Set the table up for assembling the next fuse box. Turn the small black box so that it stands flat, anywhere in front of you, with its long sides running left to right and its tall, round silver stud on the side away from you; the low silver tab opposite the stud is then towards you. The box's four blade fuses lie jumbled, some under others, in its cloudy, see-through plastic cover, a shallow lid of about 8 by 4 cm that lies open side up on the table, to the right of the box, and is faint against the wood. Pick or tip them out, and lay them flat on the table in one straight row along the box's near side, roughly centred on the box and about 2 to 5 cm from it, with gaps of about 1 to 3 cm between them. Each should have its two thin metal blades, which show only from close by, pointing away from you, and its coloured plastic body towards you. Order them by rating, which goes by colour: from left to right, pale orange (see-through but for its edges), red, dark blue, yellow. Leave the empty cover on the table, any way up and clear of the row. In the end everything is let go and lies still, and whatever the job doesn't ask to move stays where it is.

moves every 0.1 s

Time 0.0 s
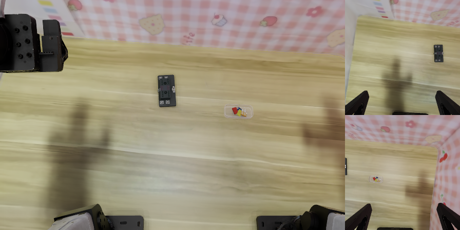C568 R580579312496588548600502504095 L445581308496587548600501506095

L504505502499504500482
L508511504498508499482
L519525509494517500490
L529536514492525500500
L541548521490536501500
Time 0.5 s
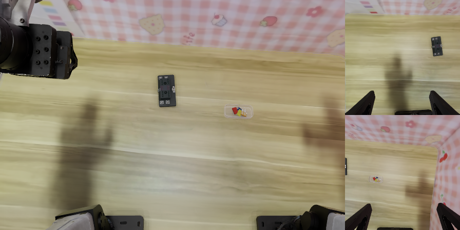C568 R580579312496588548600502504095 L449587309501590543600502495078

L545555524489542502500
L551561527489548504500
L555564528490552506500
L557567529491554508500
L556567528492554509500
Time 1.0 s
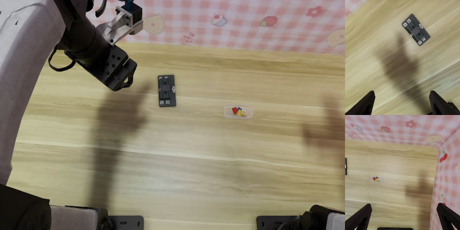C568 R580579312496588548600502504095 L471616319514598515575500434078

L552565527494552510500
L548562526496550512500
L541551525499545511500
L536542525501541510500
L525529519502531508500
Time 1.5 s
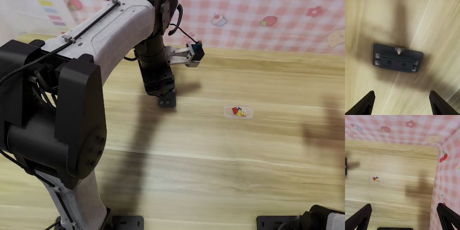C568 R580579312496588548600502504095 L490641328505600501525500403078

L517520514501523506500
L507509507501514504500
L502503505500508502500
L499500501499504501500
hold
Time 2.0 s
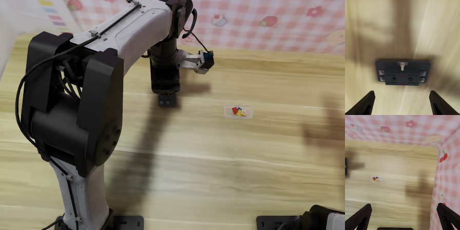C568 R580579312496588548600502504095 L493644331502600503510503401078

hold
hold
L499501498
L499502497
L499502497
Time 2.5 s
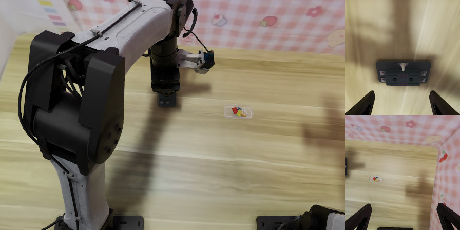C568 R580579312496588548600502504095 L493644331501600502508502400078

L499501498
hold
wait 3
L499503500
L498507500
L498513500
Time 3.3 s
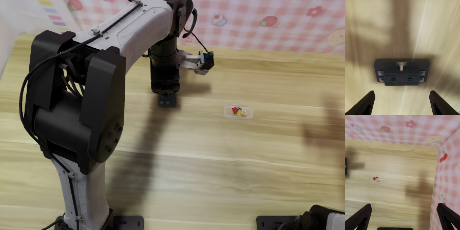C568 R580579312496588548600502504095 L492645331501600501508501400078

L498517500
L497519499
L498517499
L498514500
L499514499
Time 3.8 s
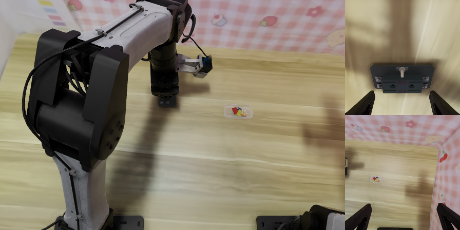C568 R580579312496588548600502504095 L492649331501600501508501400078

L499515499
L499515498
L499513498
L499510498
L499508499
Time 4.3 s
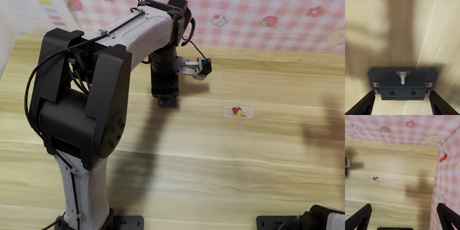C568 R580579312496588548600502504095 L492651331501600502508501400078

L498507498
L498507497
L498507497
L498507497
L498505498
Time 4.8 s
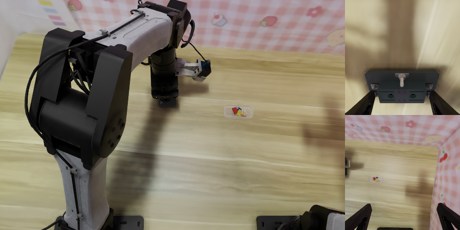C568 R580579312496588548600502504095 L492653330501600501508501400078

L499503499
hold
hold
hold
hold
L501499499500500500495
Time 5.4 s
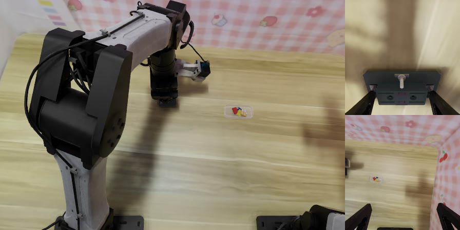C568 R580579312496588548600502504095 L492653330501600501508501400077

L501499499500500500495
L501499499500500500490
L501499499500500500490
L501499499500500500490
L501499500500500500490
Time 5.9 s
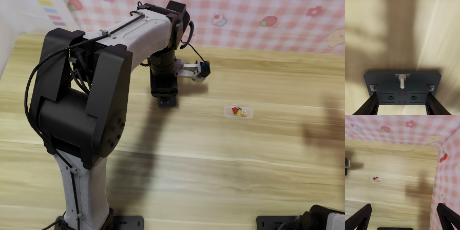C568 R580579312496588548600502504095 L492653330501600501508501400063

L501499500500500500490
L501499500500500500495
L501499500500500500495
L501499500500500500495
L501499500500500500505
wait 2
L500495500
L500490500
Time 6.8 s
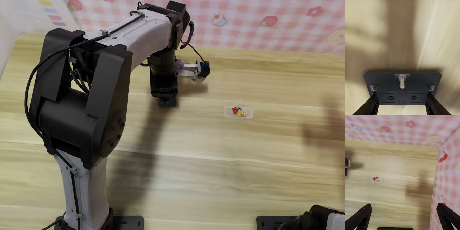C568 R580579312496588548600502504095 L492653330501600501508501400062

L500486498500489500500
L501482498501478500500
L502483498502459500500
L503483498503445500500
L503484497504432500500
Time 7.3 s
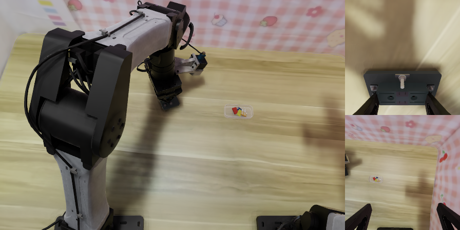C568 R580579312496588548600502504095 L491653328499600498545499411062

L503484495505424500500
L503485493504422500500
L503487494505422500500
L503489498505433500500
L503492499505443500500
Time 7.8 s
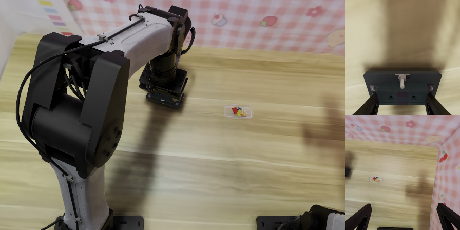C568 R580579312496588548600502504095 L493652324498600497595501470062

L503495503506462500500
L502498504506476500500
L502498506506487499500
L501499507506493499500
L500498507505496500500
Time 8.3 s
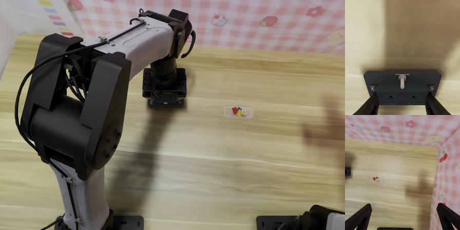C568 R580579312497588548600502504095 L494653323499600497600501501062

L500498506505498501500
L499498506505498501500
L499498506504499501500
L499498505504499501500
L499498505504499501500
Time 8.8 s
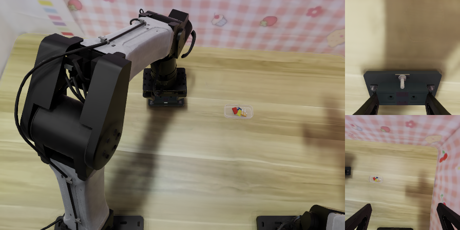C568 R580579312497588548600502504095 L495653323499600497600501503062

L499498505504500501500
L499498505504500500500
L499498504
L499497503
L499497502
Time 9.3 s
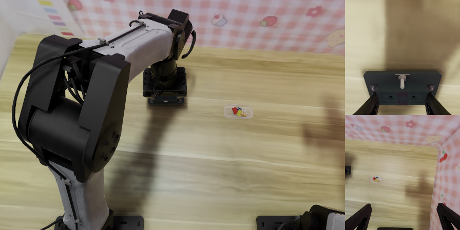C568 R580579312497588548600502504095 L495653325499600501600501503062

L499497500
L499497500
L500497500
L500497500
L500497500
L500498500
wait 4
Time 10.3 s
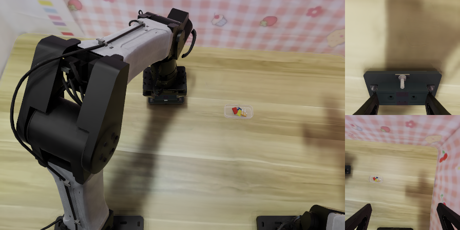C568 R580579312497588548600502504095 L495653325499600502600501503062

L501500499499500500514
R500500500500500499500 L501500499499500500514
L500496499499500500510
L500491500
L500480500
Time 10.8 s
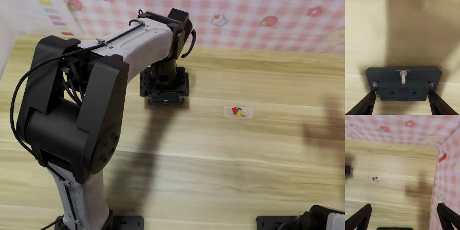C568 R580579312497588548600501504095 L494652324498600500600502503076

L501469502
R500501500 L491465497
R499501500 L480467491
R493512501495501499500 L460470481
R486522501491501499500 L445474476497500501500
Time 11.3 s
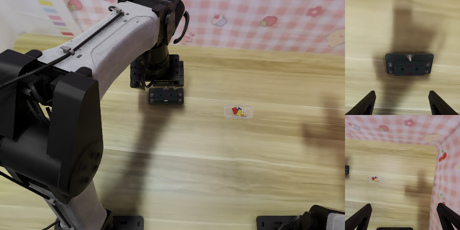C568 R579580312498589546600500504095 L488638323500600505600500504076

R476539503483501500500 L430475468496501502500
R473553505477503500500 L425473464496502501500
R467567506471505499500 L422470462496504501500
R464574504468507499500 L420469461496505501500
R461577503467508499500 L424471461495506501500
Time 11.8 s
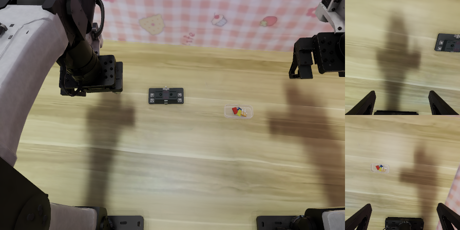C568 R565604315497599514600502505095 L456623312498600507600501509076

R460578503466508499500 L427473461494507500500
R460576502467508499500 L437476465494508500500
R459574501467507500500 L444475472496509499500
R462562500471507501500 L461481479497509499500
R463551501475506502500 L473486485497509499500
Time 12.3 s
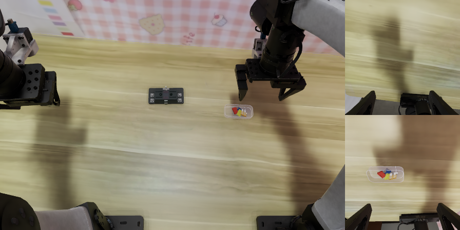C568 R550637318501596473600499499095 L431613299497600504600503508076

R471534498481505502500 L488494491497508499500
R478522495484504502500 L495498496497506499500
R488508492488503502500 L498502499498503499500
R494499491491502501500 L498502501
R497495488492502500500 L497502502
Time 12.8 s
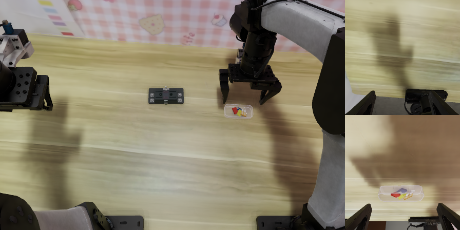C568 R543646320498593464600500495095 L429611297497600502600503503076

R498495487492501500500 L497502502
R499495488492501500500 L497502502
R499495488492500500500 L498502502
R499497489493500500500 L499503501
R500499490494500499500 L500502501
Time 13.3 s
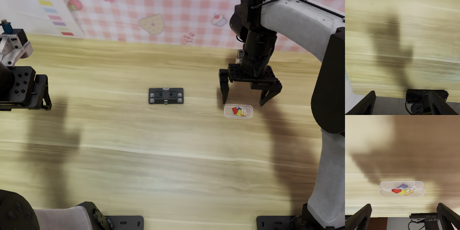C568 R543645319497592460600500494095 L429612298497600502600502503076

R500500492496500499500
R500499496
hold
hold
hold
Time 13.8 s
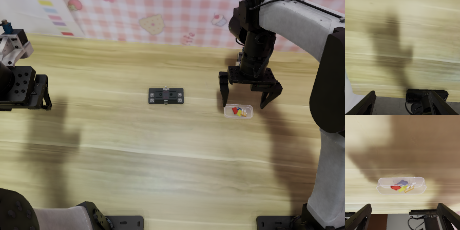C568 R543644317498590457600500494095 L429612298498600502600502503076

hold
R499504500500499500500
R497507500
R497511499499498500500
R497514500
R498515501499499501500
R499513501
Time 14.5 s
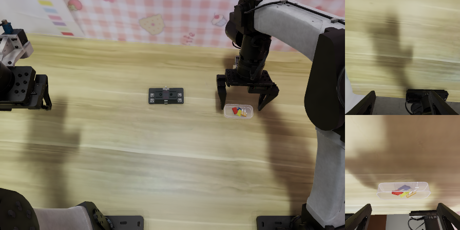C568 R542647316499589455600499495095 L429612298498600502600502503076

R499512501
R500512501
R500514500500499501500
R500513499
R501512499
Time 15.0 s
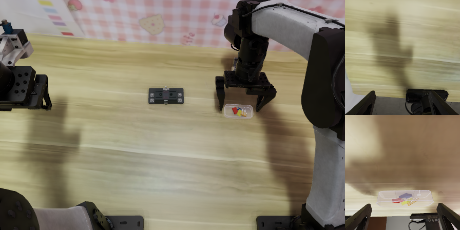C568 R542650317498589455600499495095 L429612298498600502600502503076

R501509499
R501508499
R501507499
R501506499
R501506499
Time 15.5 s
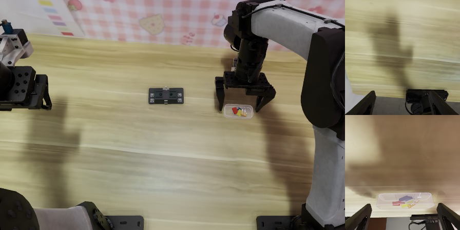C568 R542651317498589455600499495095 L429612298498600502600502503076

R501506499
R501505499
R500503500
hold
hold
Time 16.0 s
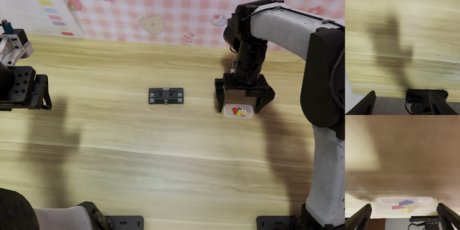C568 R542652317498589455600500496095 L429612298498600502600502503076

hold
hold
R501500499499500500495
R501500499499500500495
R500500499499500500489
R500499499500500500489
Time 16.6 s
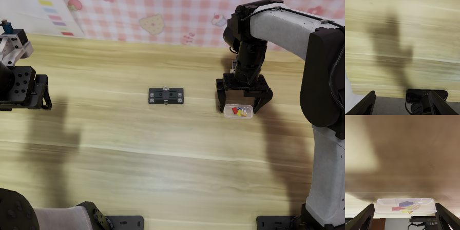C568 R542652317498589455600500496084 L429612298498600502600502503076

R500499500500500499489
R500499500500500499489
R501499500500500500489
R501498500500501500489
R501499500500501500495
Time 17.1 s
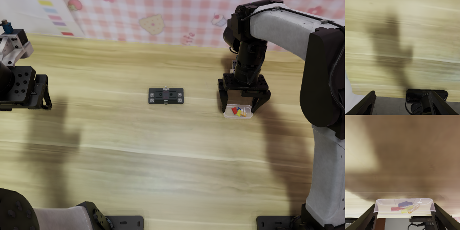C568 R542652317498589455600500496076 L429612298498600502600502503076

R500499499500500499495
R500499500500500500495
R500499500500500500505
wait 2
R500494500
R501490500
R503486499500493500500
R505482500501486500500
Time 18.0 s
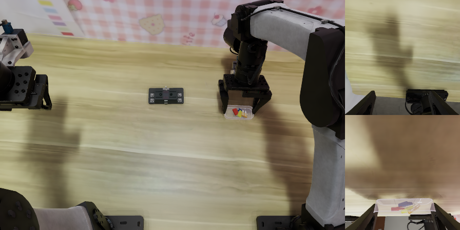C568 R542651315499588453600500498077 L429612298498600502600502503076

R510484500502474500500
R514487500502463500500
R517489498505452501500
R521490497508444503500
R525490497514438508500
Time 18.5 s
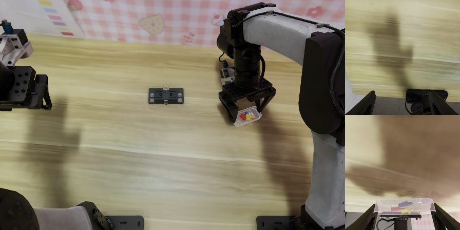C568 R547650310518588456590503543077 L429612298498600502600502503076

R525489504520435514500
R523491512525434523500
R520494518527434529500
R517495522525438536500
R514494524523442540500
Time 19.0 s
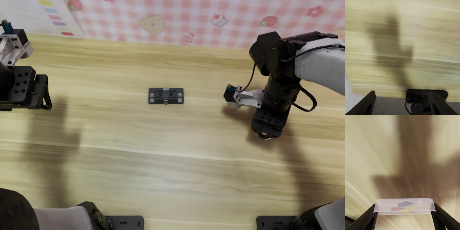C568 R559647304508599486538510592077 L429612298498600502600502503076

R505491525521456543500
R497489520518467544500
R488484516518486544500
R483480512517500544500
R476482509516507543500
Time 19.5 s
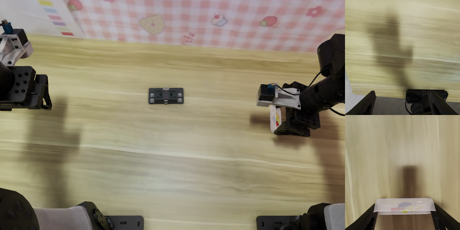C568 R564645306460592498516509598077 L429612298498600502600502503076

R473481511517510541500
R470485512517507537500
R469488514518505533500
R468488516517501529500
R468489516516499526500
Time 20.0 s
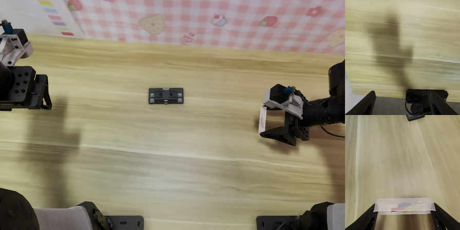C568 R555644305428569511523508597077 L429612298498600502600502503076

R468488516514497525500
R467489512513496525500
R464488510512494525500
R463488509512493526500
R464488509511492526500
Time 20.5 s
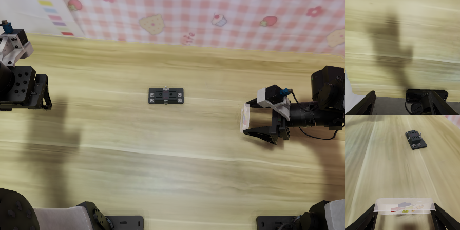C568 R544644307412547511516507598077 L429612298498600502600502503076

R465488508511492526500
R467489507510492526500
R468489508510492525500
R471491507509492524500
R473491509510492523500
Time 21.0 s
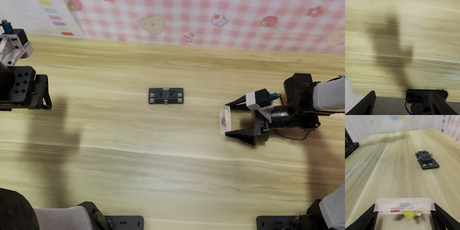C568 R532646306403523501503509599077 L429612298498600502600502503076

R478489511510494521500
R481487510510494519500
R486486508508496515500
R490487508507497512500
R494489505506498509500
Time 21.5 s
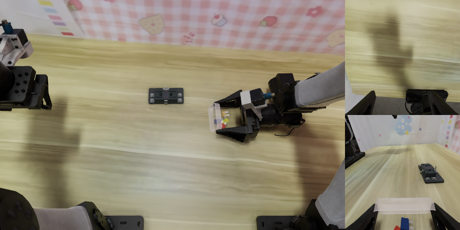C568 R526646307400509496497506600077 L429612298498600502600502503076

R496490505505499507500
R500492508505500501500
R503492510504501495500
R511490518504502482500
R518486526504503469500
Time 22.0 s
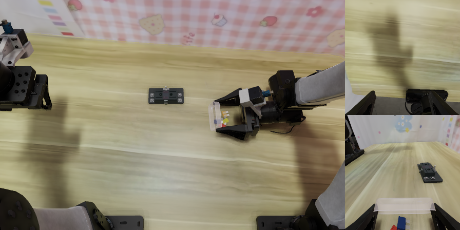C568 R527645310401516496496504600077 L429612298498600502600502503076

R526484537504503455500
R532489539501505445500
R537499537496508436500
R542507533492512430500
R541513530490514426500
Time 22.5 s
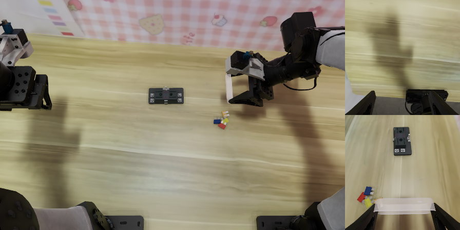C568 R536640327434575502502499600077 L429612298498600502600502503076

R543514530490515424500
R543515527490514426500
R544516521489512428500
R540510509491506435500
R534501502494501442500
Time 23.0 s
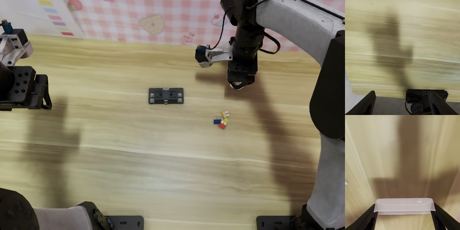C568 R542646338512599495511504599077 L429612298498600502600502503076

R527499497497498456500
R521501497499497467500
R517506499501498480500
R511510503502499488500
R506510505503500494500
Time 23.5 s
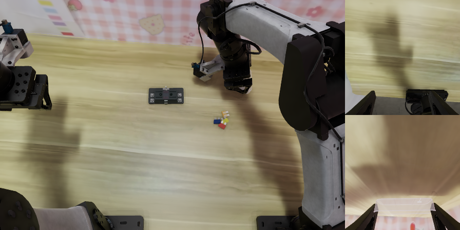C568 R547649337542590492509504600077 L429612298498600502600502503076

R503512504503500496500
R502511504502500497500
R501508505503499498500
R500506506503499498500
R500504505503499498500
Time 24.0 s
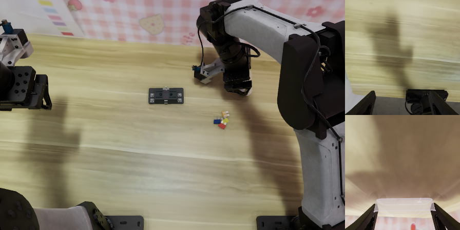C568 R548651336544590492509504599077 L429612298498600502600502503076

R500503505503499498500
R500503505502499498500
R499503504
R499503502
R499501502
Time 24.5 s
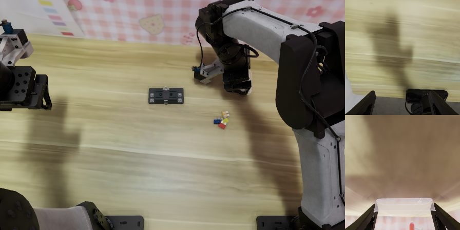C568 R548652337546589494508503600077 L429612298498600502600502503076

R499500502
hold
hold
R499500501501501501519
R499500501501500501519
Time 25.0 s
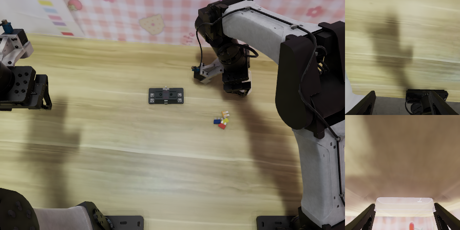C568 R548652337546589494508502600088 L429612298498600502600502503076

R499500501500500501512
R500499500
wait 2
R500498499
R500497499
R500488499
R500478499
R495472493500503503500
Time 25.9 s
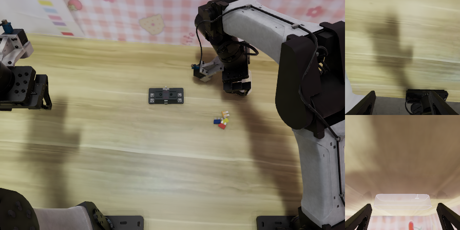C568 R547650338545589495508502600094 L429612298498600502600502503076

R491469485500506506500
R477477464502514515500
R463482448506522524500
R450489435510528531500
R441496436515532535500
